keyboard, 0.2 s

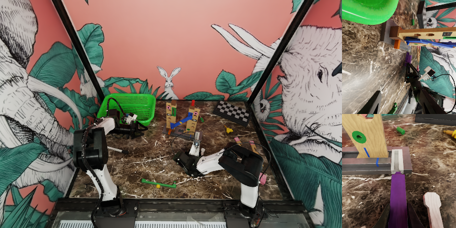R 150 850 425, 25 49 83, 96 1 -29, 22. L -152 751 494, 86 47 19, 47 -88 3, 55. Camera 879, 1 77 64, 100 -1 0

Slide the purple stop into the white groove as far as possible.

R> d1 w2 x22
